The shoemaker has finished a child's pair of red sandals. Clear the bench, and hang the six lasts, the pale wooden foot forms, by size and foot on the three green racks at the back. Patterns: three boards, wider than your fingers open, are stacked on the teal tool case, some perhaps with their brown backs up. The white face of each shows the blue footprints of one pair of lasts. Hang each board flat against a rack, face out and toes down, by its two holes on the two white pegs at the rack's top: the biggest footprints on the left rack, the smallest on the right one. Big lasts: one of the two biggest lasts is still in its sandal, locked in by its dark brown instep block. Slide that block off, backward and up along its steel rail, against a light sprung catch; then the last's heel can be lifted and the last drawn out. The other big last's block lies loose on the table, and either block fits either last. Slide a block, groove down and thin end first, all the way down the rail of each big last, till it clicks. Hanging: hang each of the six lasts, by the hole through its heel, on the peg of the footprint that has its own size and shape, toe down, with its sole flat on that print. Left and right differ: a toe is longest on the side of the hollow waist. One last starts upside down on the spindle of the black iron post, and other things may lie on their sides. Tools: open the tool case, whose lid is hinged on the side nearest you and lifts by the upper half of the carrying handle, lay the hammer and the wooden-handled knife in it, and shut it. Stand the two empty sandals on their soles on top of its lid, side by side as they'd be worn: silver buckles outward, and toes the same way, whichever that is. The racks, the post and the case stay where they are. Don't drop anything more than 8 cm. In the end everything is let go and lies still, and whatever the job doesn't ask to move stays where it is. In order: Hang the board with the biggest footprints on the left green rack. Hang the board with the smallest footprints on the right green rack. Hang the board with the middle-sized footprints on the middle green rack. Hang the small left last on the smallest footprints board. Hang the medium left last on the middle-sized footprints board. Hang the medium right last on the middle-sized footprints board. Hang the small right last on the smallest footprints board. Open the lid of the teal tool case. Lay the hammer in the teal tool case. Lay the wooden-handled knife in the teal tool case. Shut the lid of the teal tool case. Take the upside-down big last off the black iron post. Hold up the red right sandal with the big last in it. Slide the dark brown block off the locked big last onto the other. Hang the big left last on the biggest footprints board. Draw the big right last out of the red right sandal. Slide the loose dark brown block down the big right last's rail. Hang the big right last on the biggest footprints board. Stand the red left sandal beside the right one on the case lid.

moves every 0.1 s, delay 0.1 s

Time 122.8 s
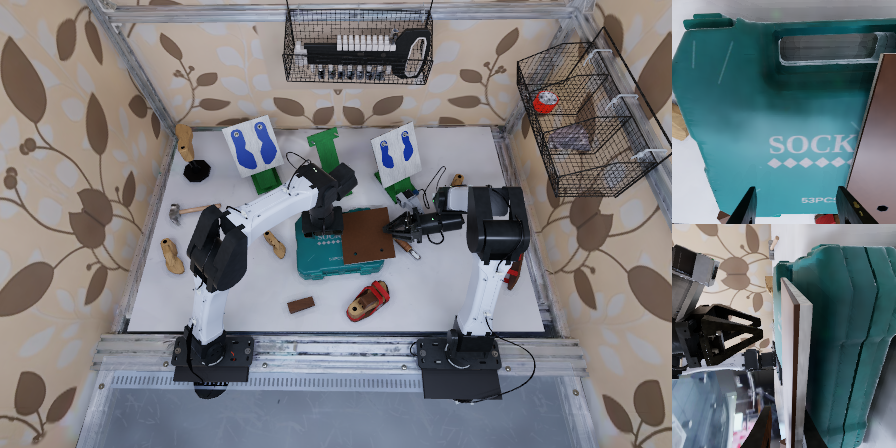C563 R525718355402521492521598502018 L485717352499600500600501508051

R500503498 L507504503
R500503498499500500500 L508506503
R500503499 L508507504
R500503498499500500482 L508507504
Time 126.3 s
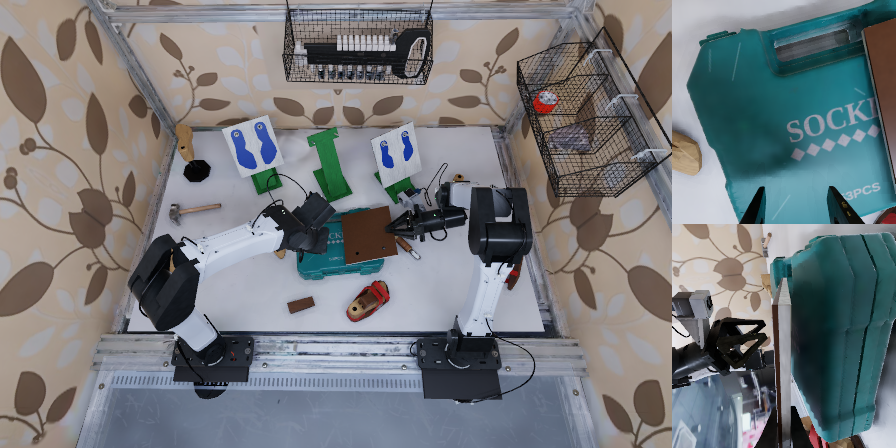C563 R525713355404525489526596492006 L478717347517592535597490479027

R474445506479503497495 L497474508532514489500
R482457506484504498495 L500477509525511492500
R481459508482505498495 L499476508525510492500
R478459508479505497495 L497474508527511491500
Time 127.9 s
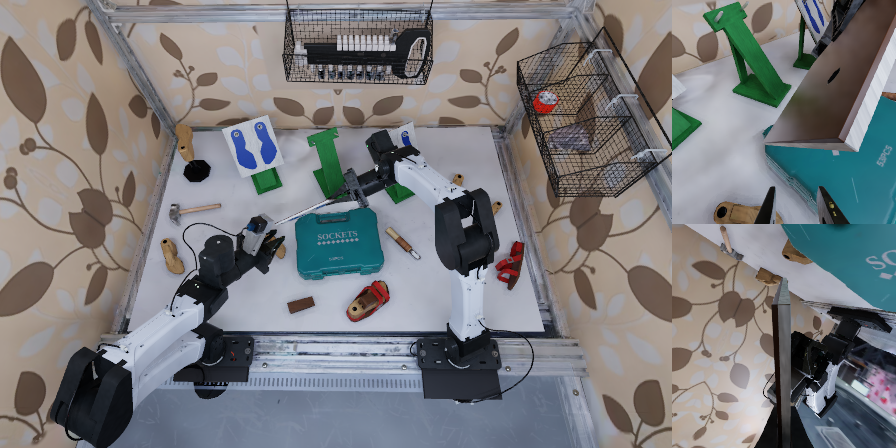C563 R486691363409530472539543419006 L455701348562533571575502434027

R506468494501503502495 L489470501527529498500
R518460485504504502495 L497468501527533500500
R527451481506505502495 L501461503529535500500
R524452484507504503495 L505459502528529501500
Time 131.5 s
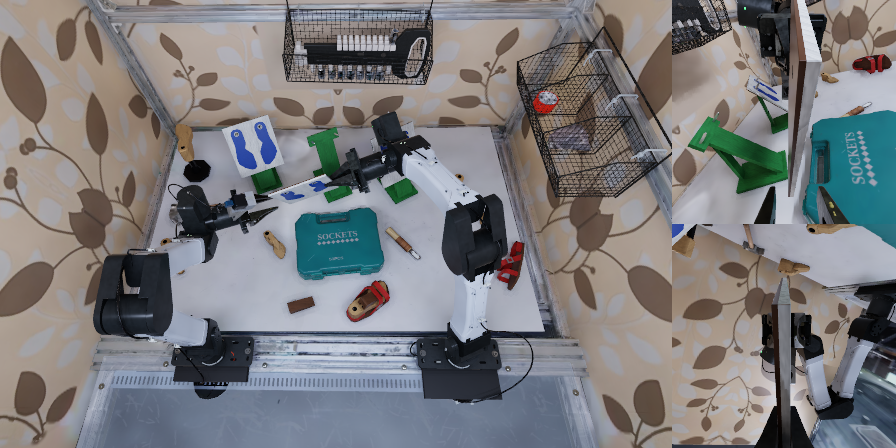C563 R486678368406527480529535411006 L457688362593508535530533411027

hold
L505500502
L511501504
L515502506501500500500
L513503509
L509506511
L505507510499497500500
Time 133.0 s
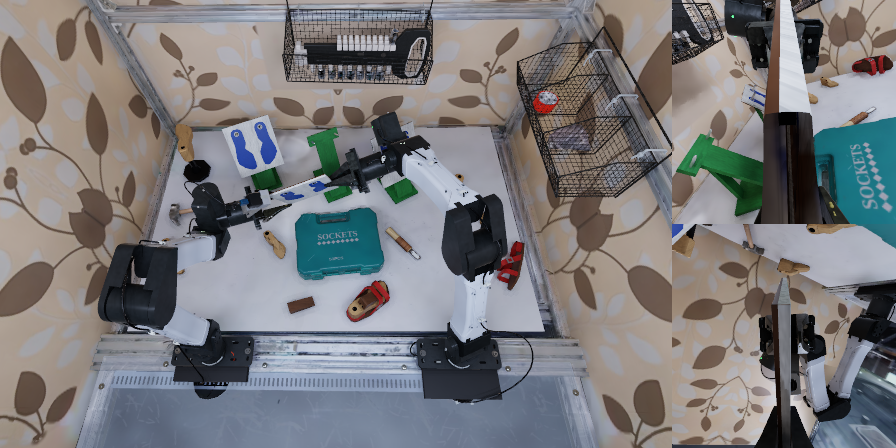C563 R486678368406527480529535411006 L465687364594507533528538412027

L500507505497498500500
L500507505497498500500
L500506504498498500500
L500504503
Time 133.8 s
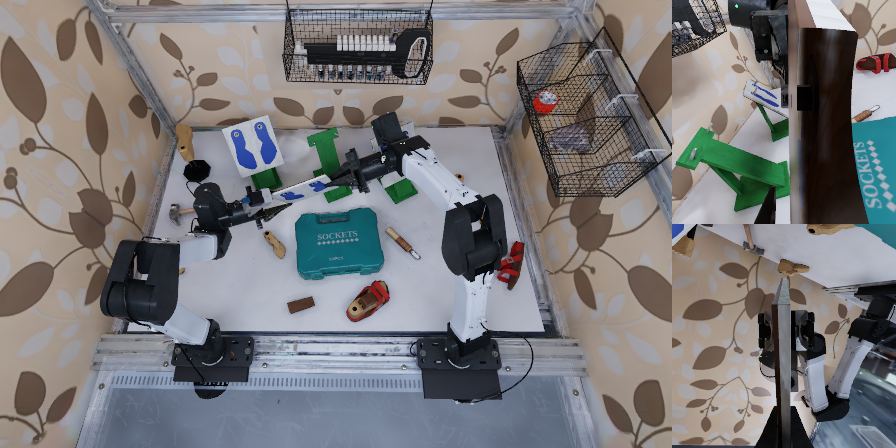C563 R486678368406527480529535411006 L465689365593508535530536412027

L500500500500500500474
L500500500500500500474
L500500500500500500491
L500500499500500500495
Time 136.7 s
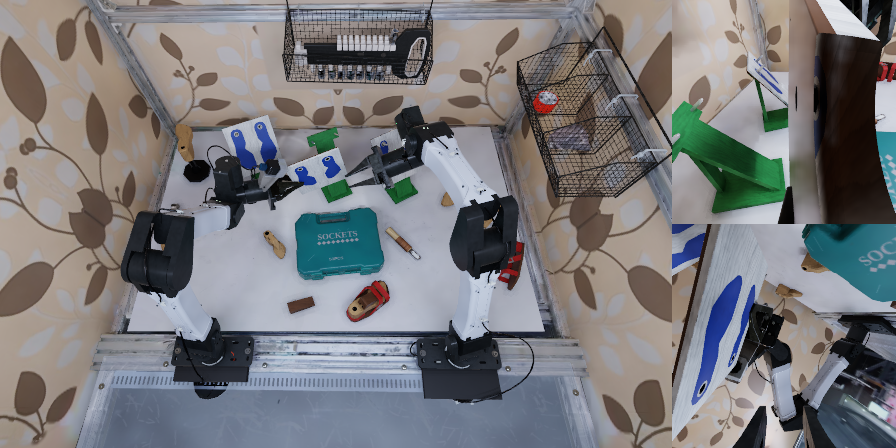C563 R502679369411543487535549420024 L473695384594520529529504404006

R531522498524498482500 L517523537468500500495
R533523498524499481500 L516523535469500500495
R534522499525499481500 L516523532469500501495
R535520501527499481500 L510521525474500500495
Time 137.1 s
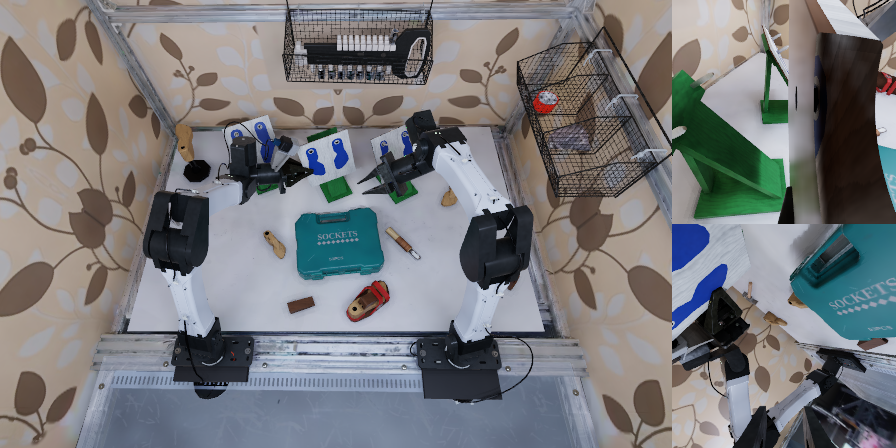C563 R511684367419559497545558432024 L479700397593527524530479407006

R534518503527499481500 L505518517479500500495
R527515505521499485500 L501515508485500500495
R524513507519499487500 L499512507490501500495
R522513507516499488500 L498509508494501499495
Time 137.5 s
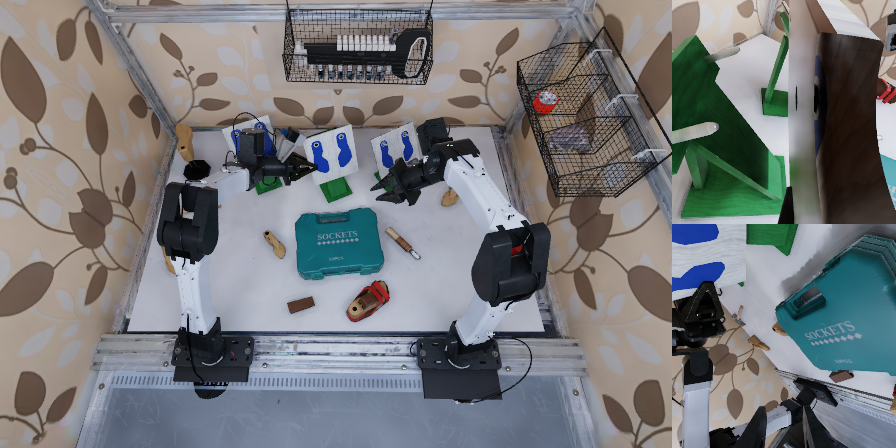C563 R518687367427568509553564445024 L480704400593532520531465411006

R521513504515499488500 L497507509496501499495
R519510504514499490500 L498507507497501498495
R516507504511500492500 L497505506
R515506504510500493500 L496504508
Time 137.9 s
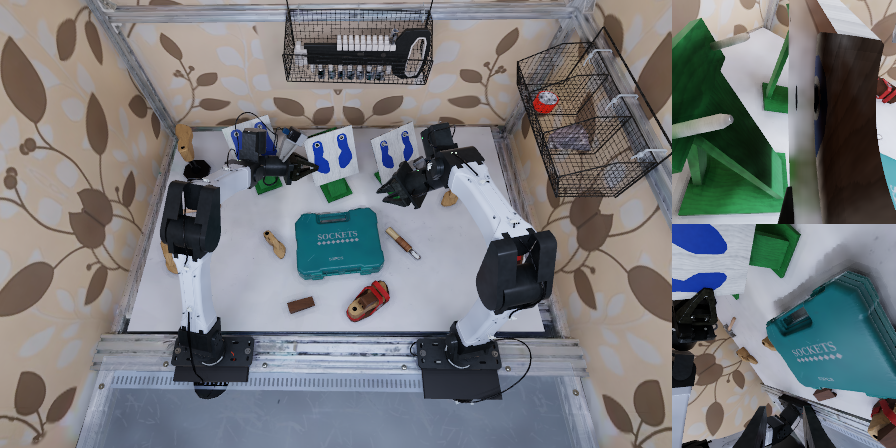C563 R522690366433572516559566453024 L480706401593533519531463412006

R515507504509500493500 L495504510
R515508502509500492500 L495504511
R515507502510500492500 L495505510
R513506502508500493500 L496504507
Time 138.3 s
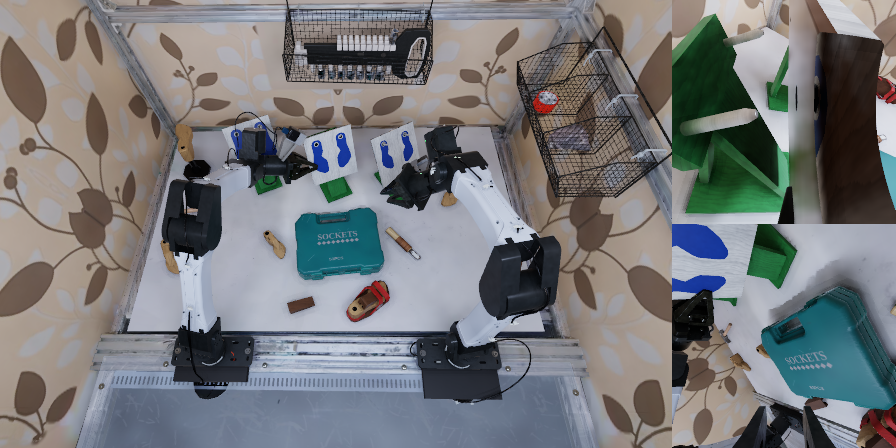C563 R524691366436574521562566457024 L479707404592533520532463413006

R510504503506501495500 L497502505500502498495
R509504504504501496500 L498501503500503498495
R508504503503501497500 L499500503500503498495
R507504502503501497500 L499500503500503498495
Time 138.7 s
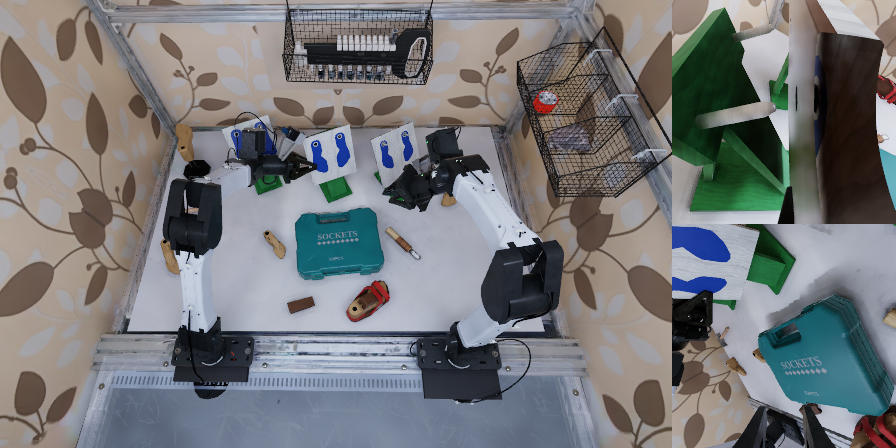C563 R525691367437574523563566459024 L479708404592533520532462413006

R507504501502500497500 L498501502500502498495
R505503501502500497500 L498501501
R504501501
hold
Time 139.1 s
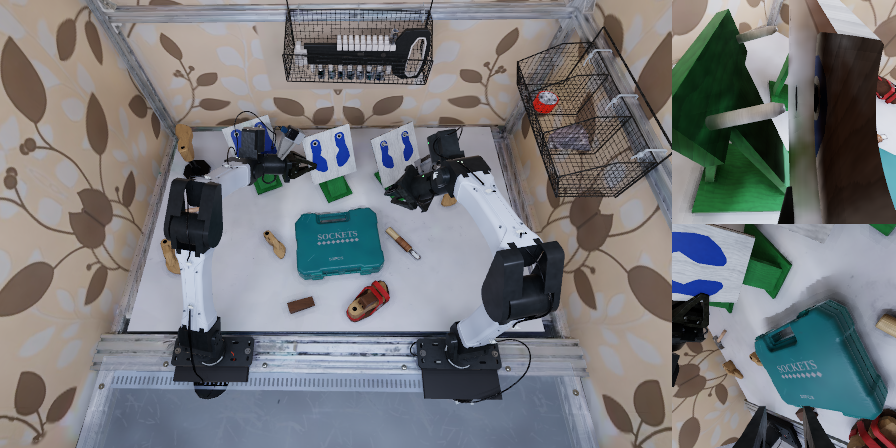C563 R527692367439575524565565460024 L478708405593532518531462413006

hold
hold
hold
hold
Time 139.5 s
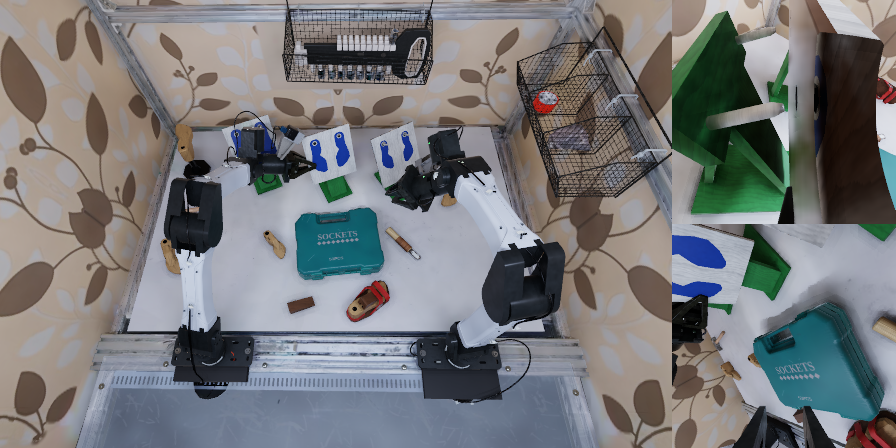C563 R527692367440576525565565461024 L479708405593532518530462413006

hold
L501502500
L501504499
L501504499
L501504499
L501504499
L501504499
L501504499
L501504499
L501505499
L500505498
L500504499
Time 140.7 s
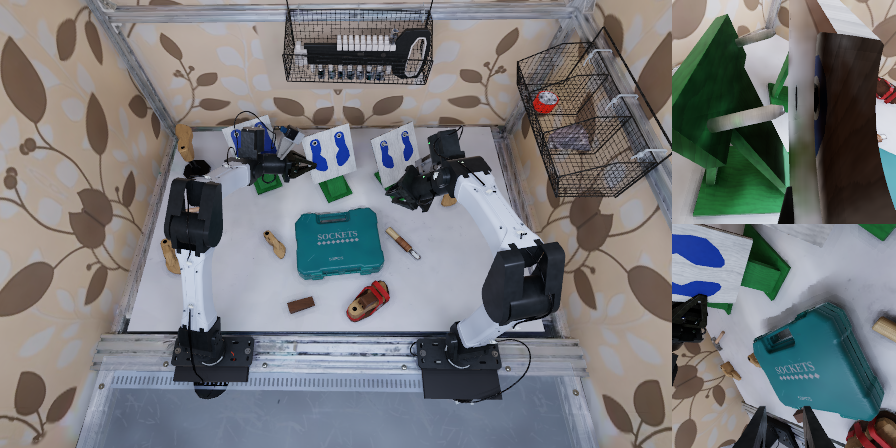C563 R527692367440576525565565461024 L479708405593531518530463412006

L500502499
hold
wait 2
L500500501498499499495
L500500501496498499495
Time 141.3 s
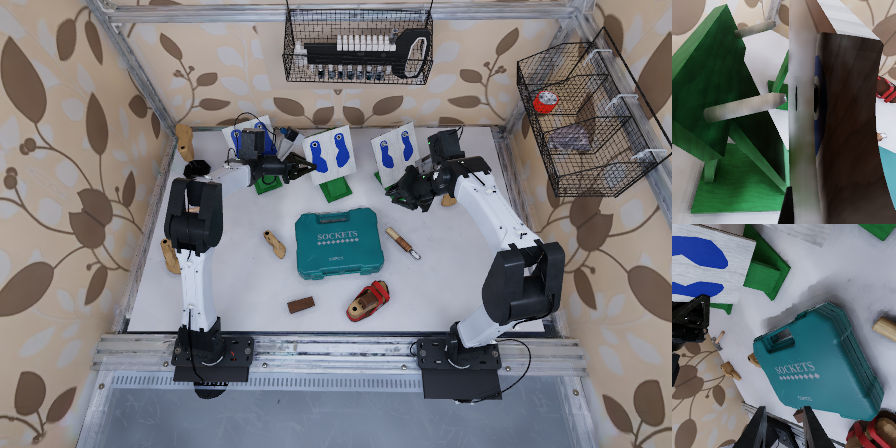C563 R527692367440576525565565461024 L479709405593531518530462413006

L500500501495498498495
L500500500493498498495
L500500500492497498495
L500500500491497498495
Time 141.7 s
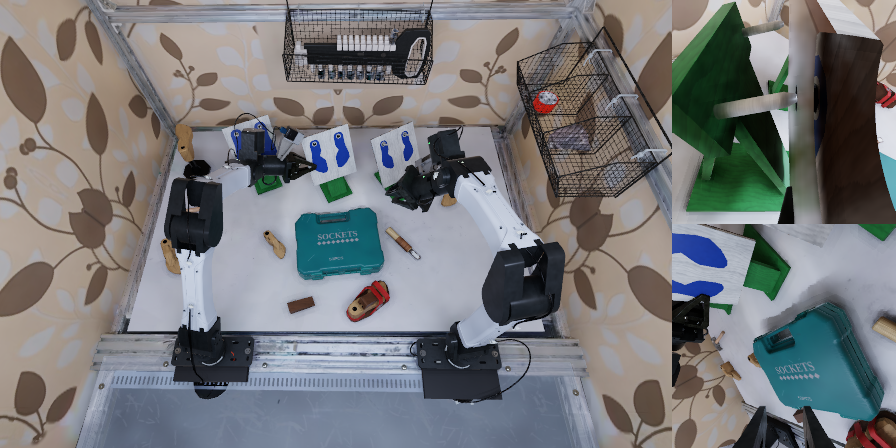C563 R527692367440576525565565461024 L479709405593531518531456416006

L500500500489497498495
L500499500487496497495
L500499500485496497495
L500499500485495497495
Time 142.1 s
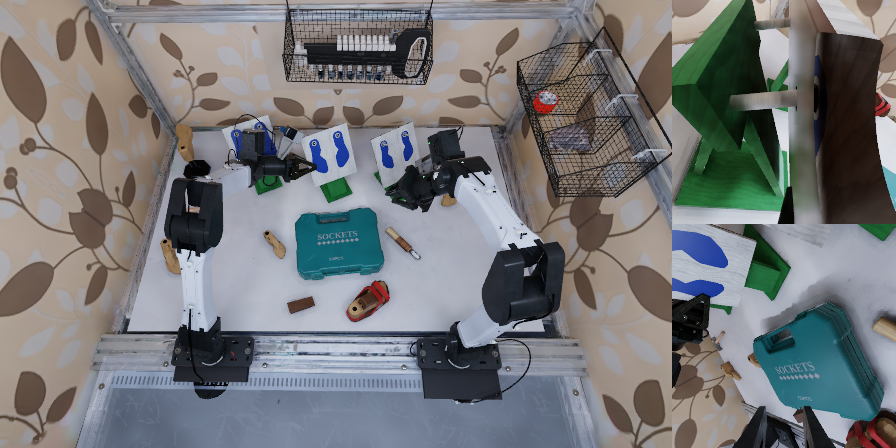C563 R527692367440576525565565461024 L479709405593531518533446422006

L500499500486496497495
L500499500486496497495
L500500500490497498495
L500500500494498499495
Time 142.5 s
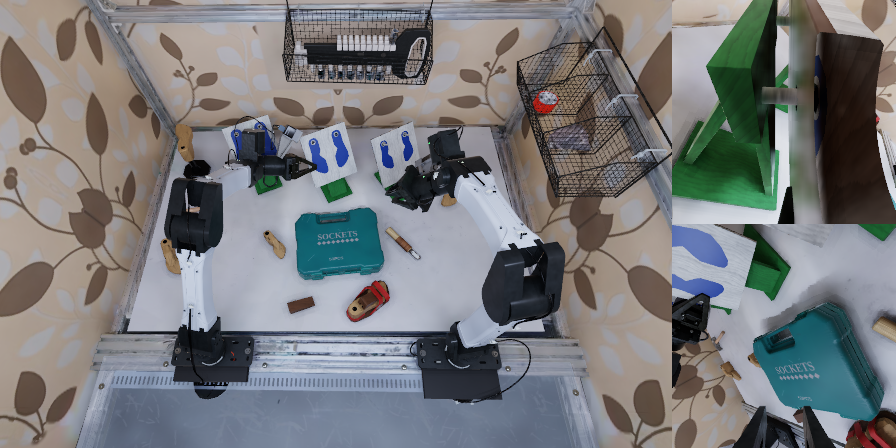C563 R527692367440576525565565461024 L479709405593531518535436431006

L500499500497499499495
hold
hold
R493499497503497499500 L498499502500499500540
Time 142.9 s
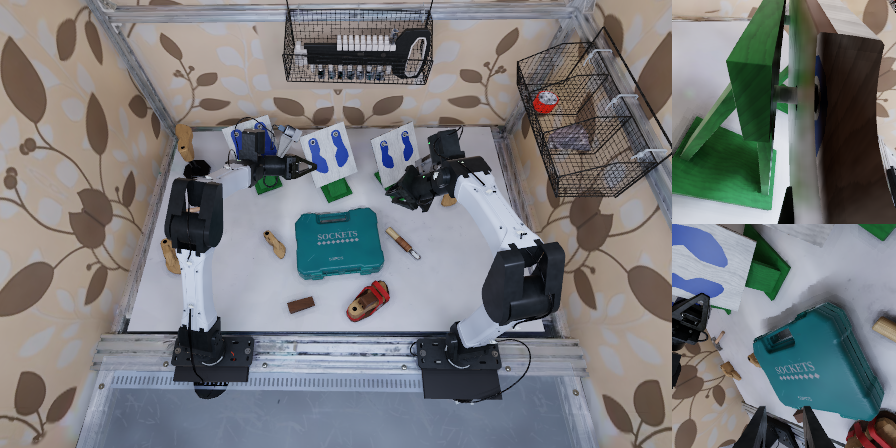C563 R527692367440576525565565461024 L479709405593531518535434433006

R486498493506495497500 L497498503500499500540
R476497487512491494527 L489489499501500500528
R468494484518488492527 L481481494502500501500
R465494484522487490515 L474479492
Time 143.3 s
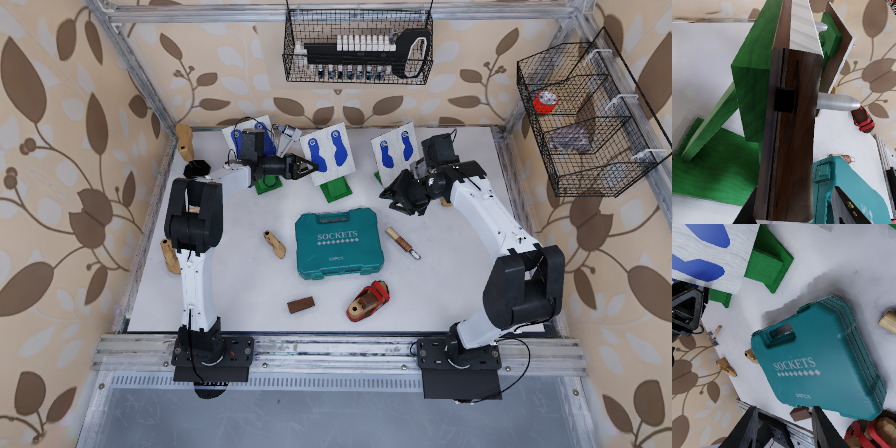C563 R521693362440576524570565469050 L477709405593531519535434434046

R465496488524487489500 L471476490
R464499491524488489500 L482483492502502500500
R464502494524488488500 L493494494500502499500
R476501500519492491500 L500499494
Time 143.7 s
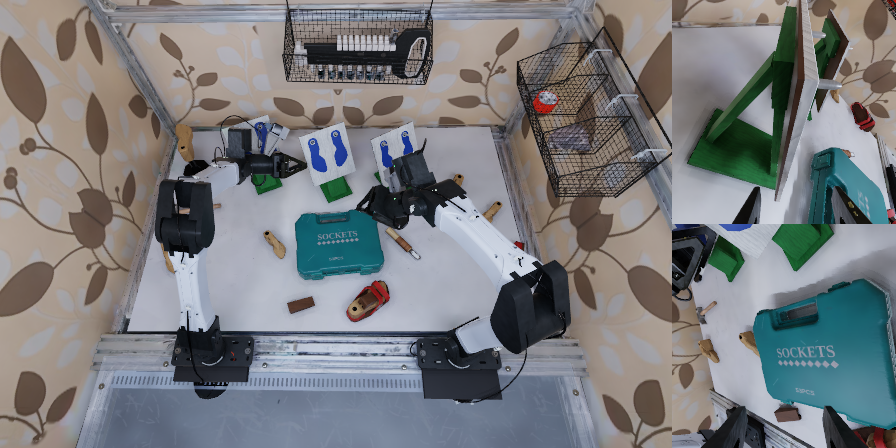C563 R508693354442576528578562494051 L470707405593531521537435434046

R475502503519493491500 L501498495
R472503502519492491500 L501498495
R474504502517493492500 L501498495
R468508500516491491500 L501498496
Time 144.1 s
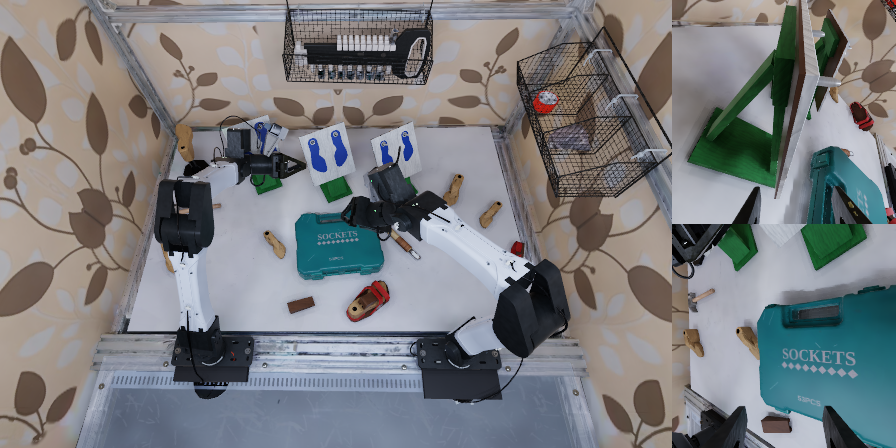C563 R499694351443576533582556511051 L470707405593531520536434434046

R467514503515491489500 L501498496
R468516503514491489500 L501498497
R464515503514490489500 L500498497
R462510507515491490500 L500498497
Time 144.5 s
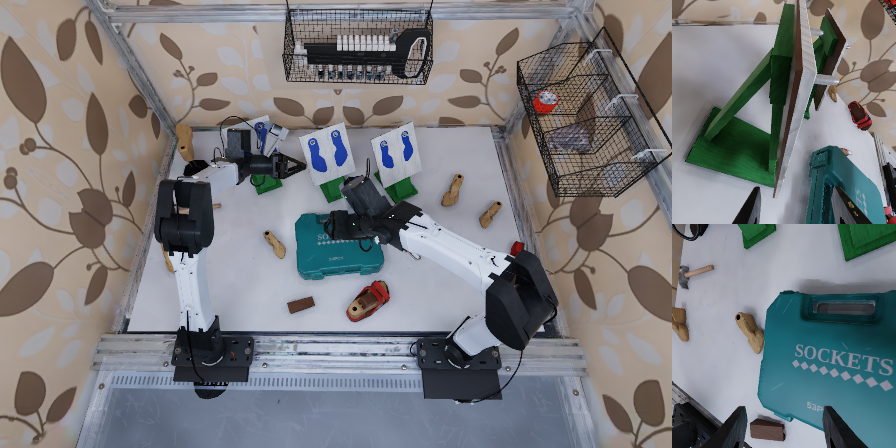C563 R490700348448579533585546525051 L470707404593531519536434434046

R459507508515491491500 L500498498
R457509509515490491500 L500498499
R458512510514490490500 L500497500
R457514510513490489500 L500497500
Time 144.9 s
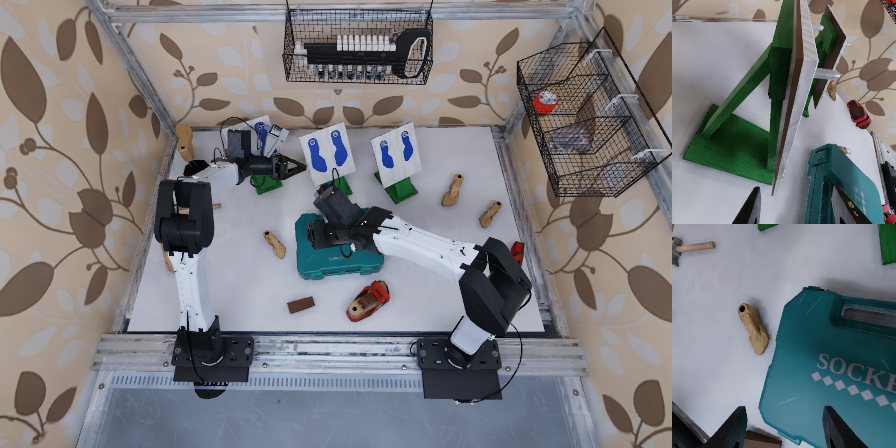C563 R477705347451581534585536538051 L470707404593531519535433434046

R468509510511493492500 L500497500
R469510509510493491500 L500497500
R469513510509492490500 L500497500
R460518510509490488500 L500497500
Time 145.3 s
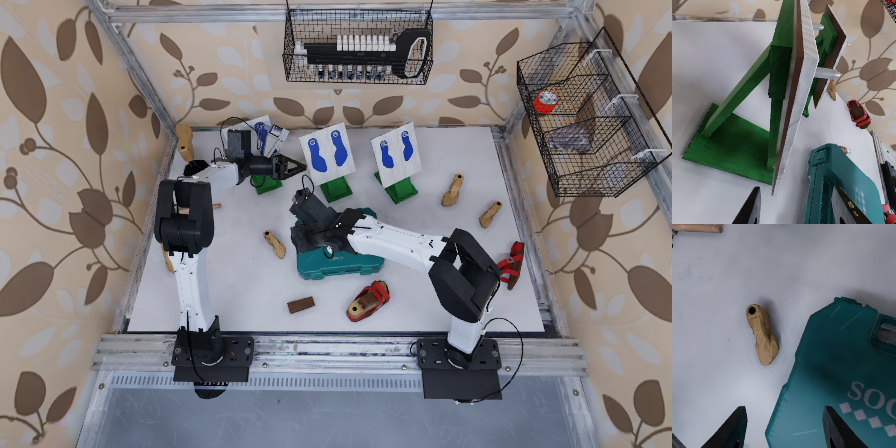C563 R467709349454582535584527548051 L470707403593531519535433434046

R472518506507492490500 L500497500
R475521506506492488500 L500497500
R476520508506492488500 L500497501
R470520511507491488500 L500498501
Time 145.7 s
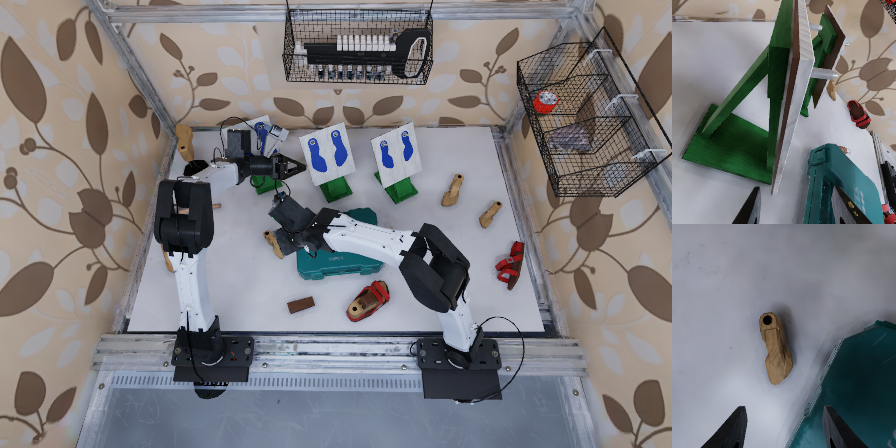C563 R457715351458584534581518556051 L470707403593531519535434434046

R476520506506492489500
R483520504506492488500
R488518504506493489500
R488515506507494490500
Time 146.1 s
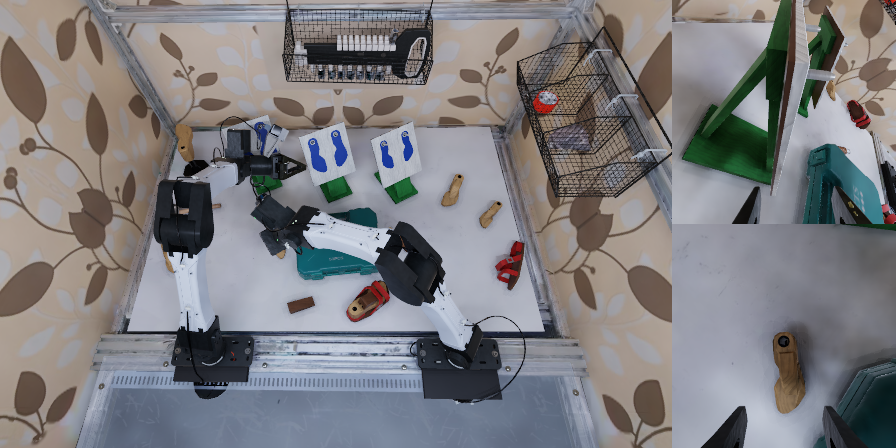C563 R449719353461586534577510563051 L470707403593531519535434434046

R492514505506495492500
R494514504505497493500
R496514504504498495500
R495514505503499496500
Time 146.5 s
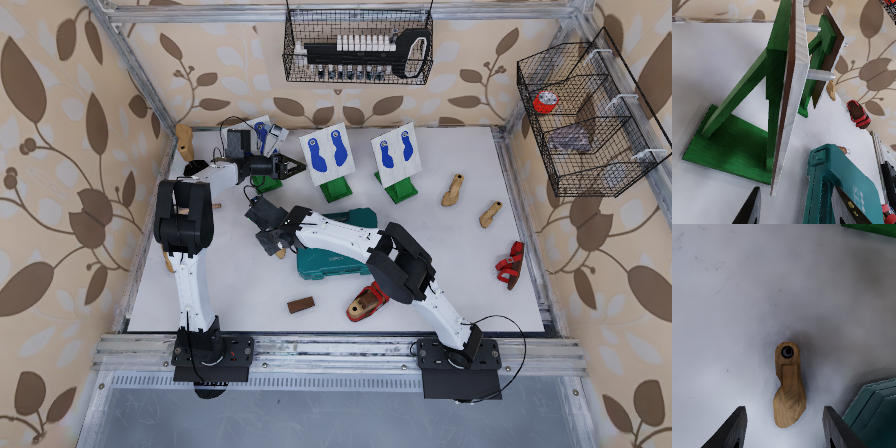C563 R448722354464587534575506566051 L470707403593531519535434434046

R494514506503499496500
R493514507503499497500
R494511506503499497500
R496509505503500497500
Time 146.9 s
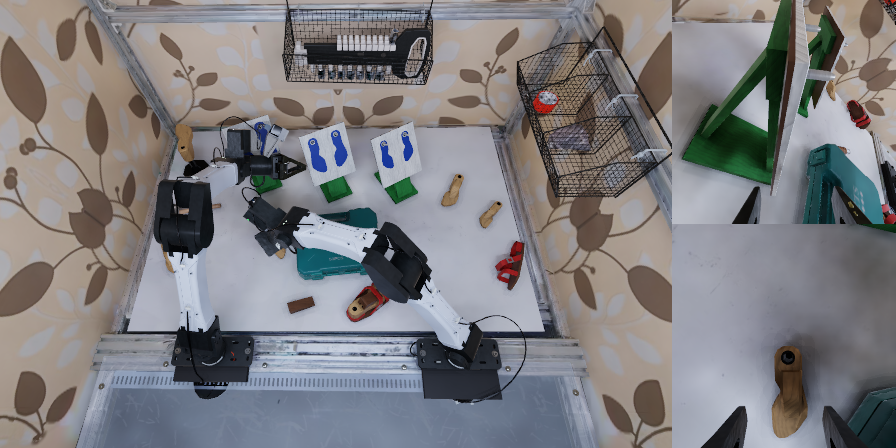C563 R447724354465587534575505566051 L470707403593531519535434434046

R496506505503500498500
R497506505503500498500
R498506504503500498500
R498506504503500498500
R498505504503500498500
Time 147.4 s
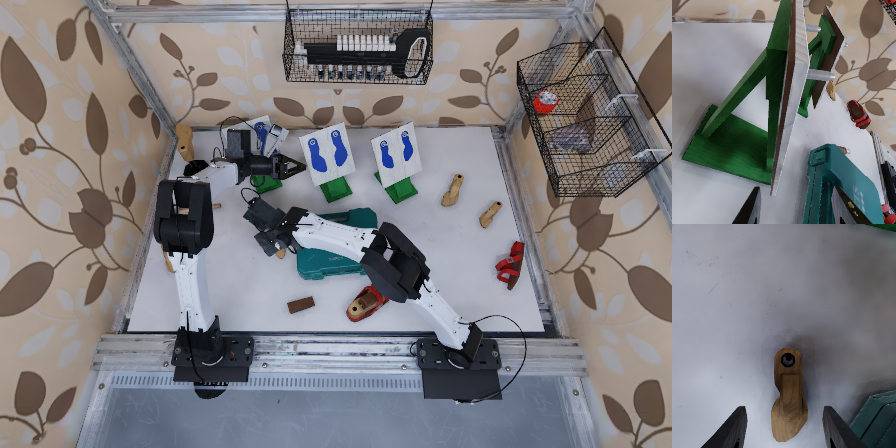C563 R447725355465587535575504566051 L470707403593531519535434434046

R497503503
R498500501
R498499500
R498498499
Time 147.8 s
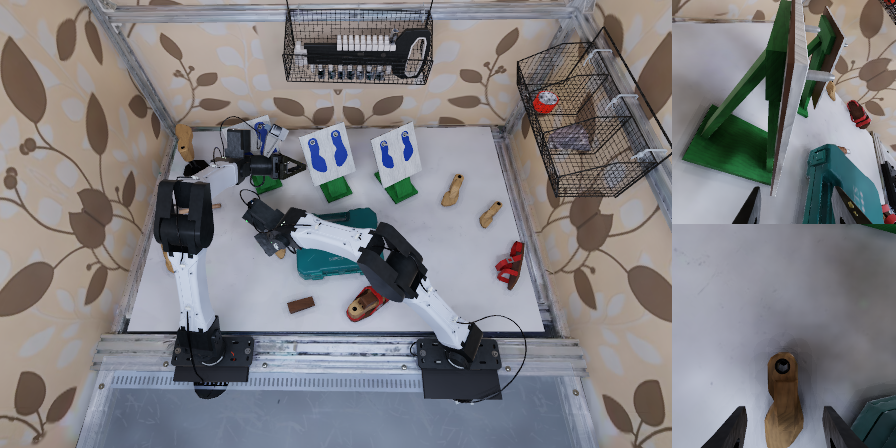C563 R447726356467587536575501566051 L470706404593531519535434434046

R498499499
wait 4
R498505503
R497511507
R497511506
R498515507
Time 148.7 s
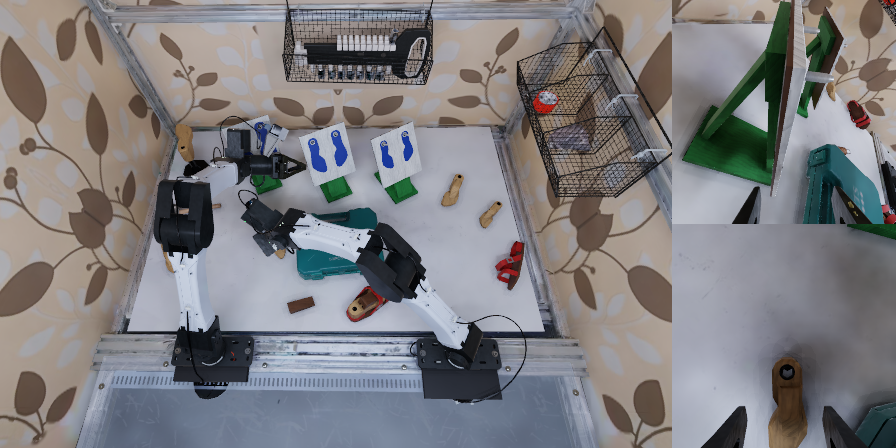C563 R445728356466586537575501567051 L470706404593531519535434434046

R498514506
R497513508
R498510506
R499509505
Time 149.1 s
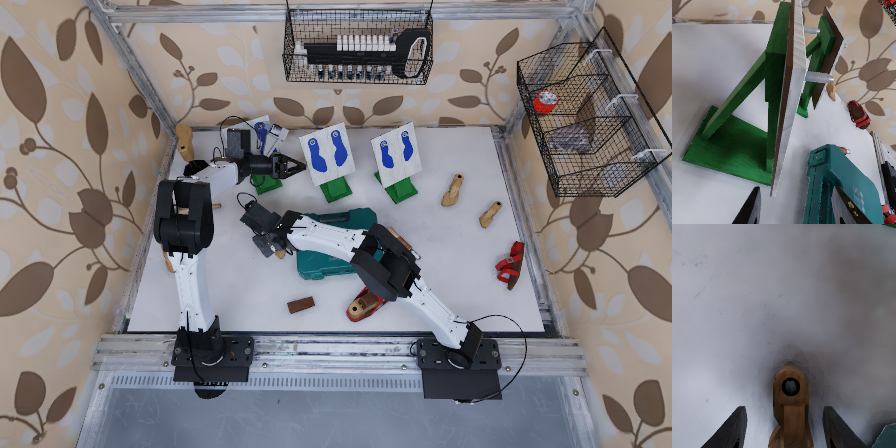C563 R444731357466587537574501567051 L470706404593531519535434434046

R499508505
R498509506
R498510505
R499510504
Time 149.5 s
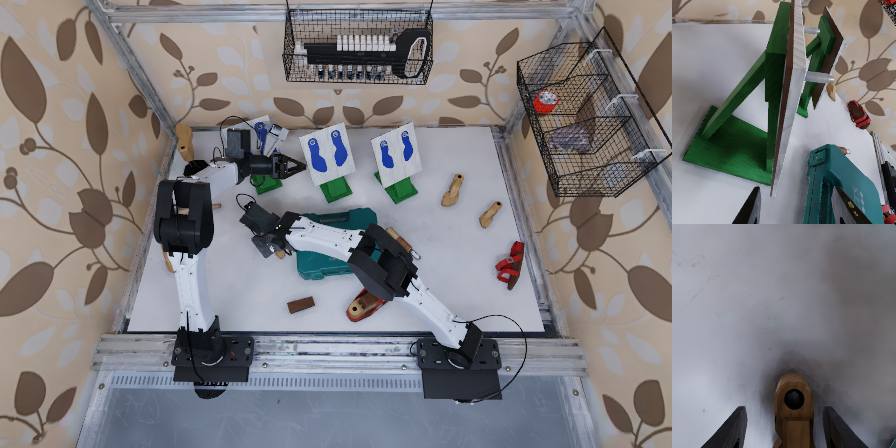C563 R442733358466586537574501567051 L470706404593531519535434434046

R501508504
R501505503
R501503503
R502502503
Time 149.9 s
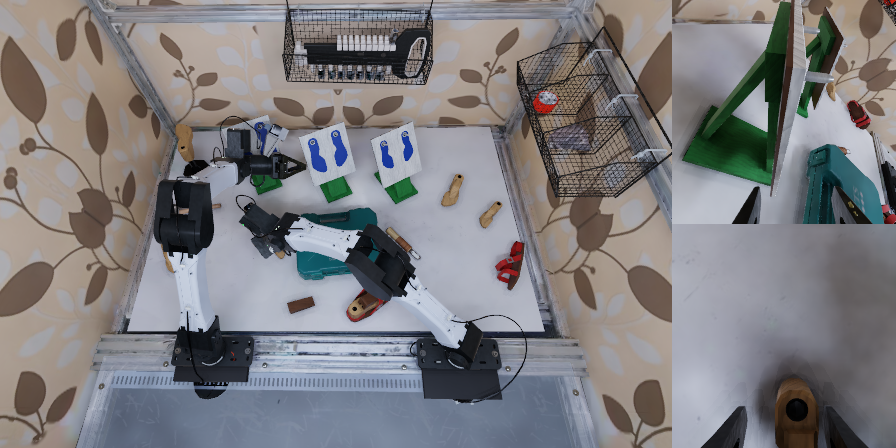C563 R442734358466587537574501567051 L470706404593531519535434434046

R502503503
R502503503
R502504503
R502503502
R502502500
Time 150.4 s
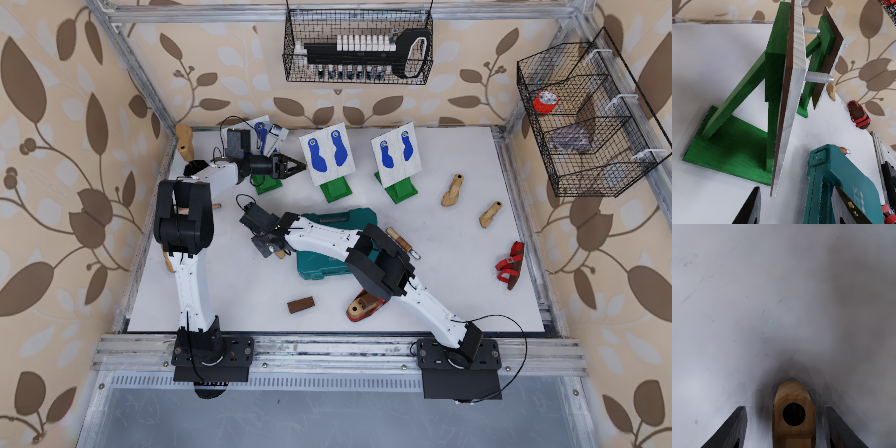C563 R442735359466587537575501567051 L470706404593531519535434434046

hold
R500500498
hold
hold
R500500499500500500460
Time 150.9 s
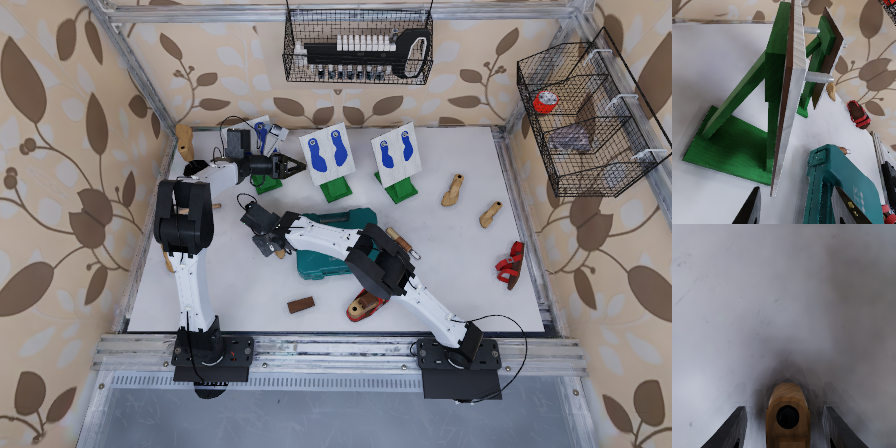C563 R442735359466587537575501566051 L470706404593531519535434434046

R500500499500500500460
R501500499500500500467
R501500499500500500477
R501500499500500500477
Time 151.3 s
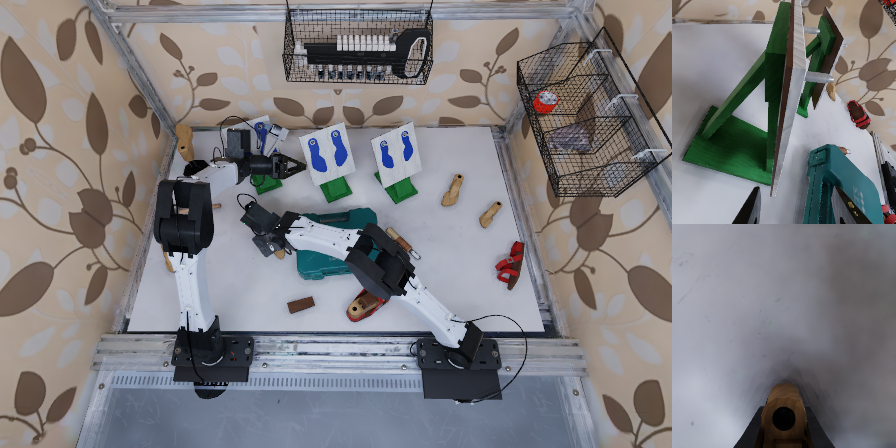C563 R442735359466587536575501567023 L470706404593531519535434434046

R501500499500500499477
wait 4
R502492499
R503484499500501500490
R504473499
R504462499
R500457493502502503490
R495453489505502507490
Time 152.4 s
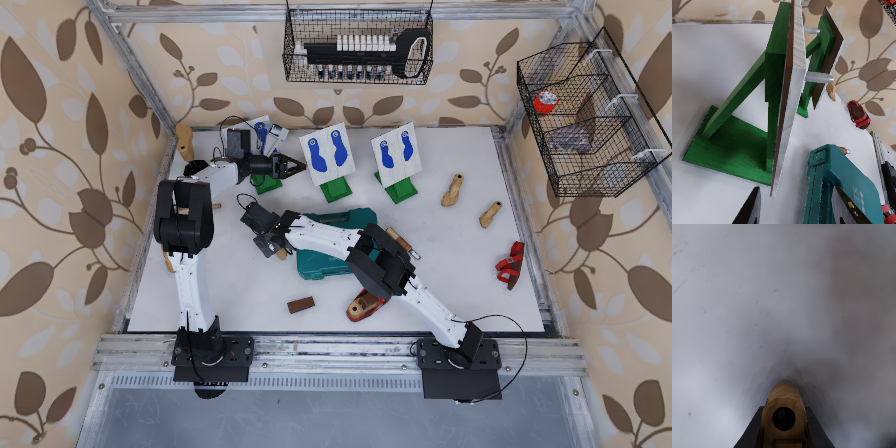C563 R444734358469588535574500567023 L470706404593531519535434434046

R504443487508507512490
R513439483511511515490
R525433489513515518490
R531427499515518521490
